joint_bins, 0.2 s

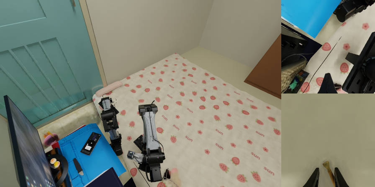R joints 66 153 58 16 35 69, 223 15 -220, 58 -9 -81, -13 -99 2, 28. L joints 54 66 43 -78 23 116, 122 306 96, 21 -36 -91, -87 -49 0, 0. Camera 283 483 997, -46 -49 -74, -73 68 0

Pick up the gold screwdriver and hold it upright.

128 126 124 129 132 128 77 128 128 128 128 128 128 0
